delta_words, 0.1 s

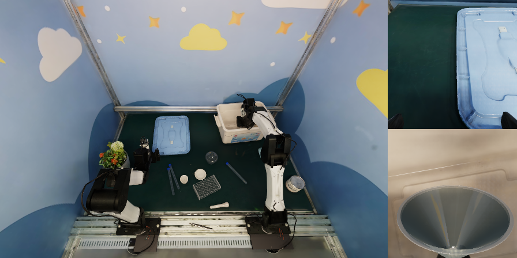R 317 793 685, -3 91 41, 100 4 -2, 11. L -267 814 499, -10 48 87, 99 1 11, 96. Camera 884, 0 77 64, 100 0 0

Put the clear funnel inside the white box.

R left 5 down 54 away 9 tipnear 3 ccw 1 close 5 L right 0
